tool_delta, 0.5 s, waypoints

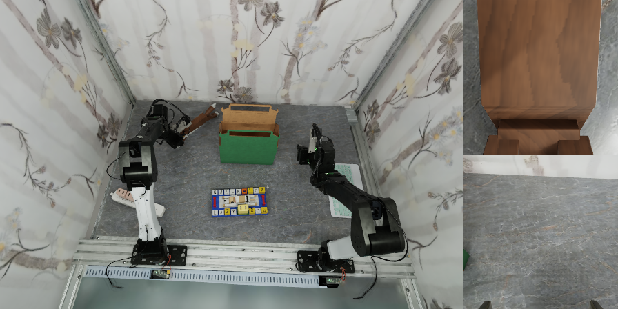R 312 853 533, -1 50 87, 100 -1 2, 66. L -242 958 626, 29 91 28, 72 -1 -70, 22. Camera 974, 0 86 50, 100 0 0

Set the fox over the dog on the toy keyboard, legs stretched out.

R492499447508499494486 L512500473499499500478
